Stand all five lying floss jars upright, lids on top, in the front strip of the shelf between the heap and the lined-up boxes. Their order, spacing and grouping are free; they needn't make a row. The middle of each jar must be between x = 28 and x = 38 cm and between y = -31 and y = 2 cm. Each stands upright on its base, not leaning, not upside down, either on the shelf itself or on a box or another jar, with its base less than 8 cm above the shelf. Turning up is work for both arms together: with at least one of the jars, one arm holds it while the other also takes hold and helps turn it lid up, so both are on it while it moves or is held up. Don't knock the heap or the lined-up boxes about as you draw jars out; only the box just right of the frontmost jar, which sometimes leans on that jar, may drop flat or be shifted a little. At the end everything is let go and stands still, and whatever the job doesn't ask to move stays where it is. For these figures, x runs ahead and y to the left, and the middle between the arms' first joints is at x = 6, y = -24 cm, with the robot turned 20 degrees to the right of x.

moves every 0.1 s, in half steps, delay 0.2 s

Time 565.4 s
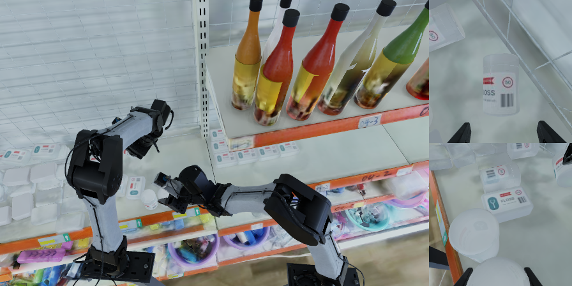C556 R462709340420555522527500596049 L433708386449584519538503592065

hold
R500502500500500500525 L496508512504502499500
R500504500502500500525 L491516521507506497500
R500506500502500500521 L478534525509506497500
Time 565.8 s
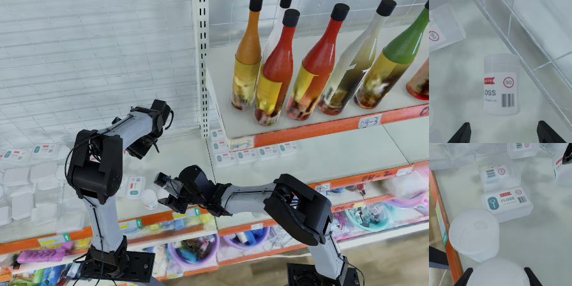C556 R462709340420555522527500596050 L433708386449584518539503592065

R500504500 L468550525507506497500
R502502500 L468556523507504497500
R502500500 L474554522505502497500
R508492499 L487540520
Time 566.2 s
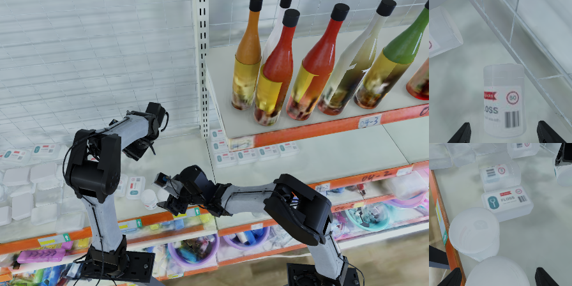C556 R462709340420556522527501596072 L427714387448584519540504592065

R514484498 L493528517505502497500
R525470496 L500516514505502497500
R531462493 L502510510
R533462495497500504500 L503508507
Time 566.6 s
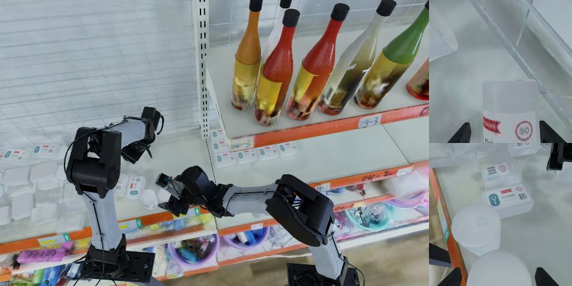C556 R464707339420556522527501596072 L425719388448583519540504592065

R532466501493500505500 L503508507
R523478508484500510500 L503506507503500496460
R517488509476500510500 L503506507503500496460
R510492512470498514500 L503506505503500496460
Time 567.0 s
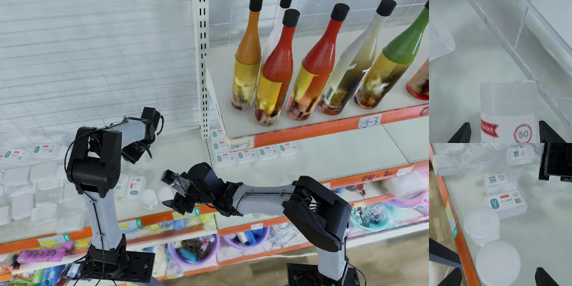C556 R469700339418553522528503596072 L425719388448583519540504591047

R504490511467498515500 L503506505501500496460
R500486512467498519500 L504504503501500496460
R496482514466498521500 L504504501
R492480515466496521500 L506498501
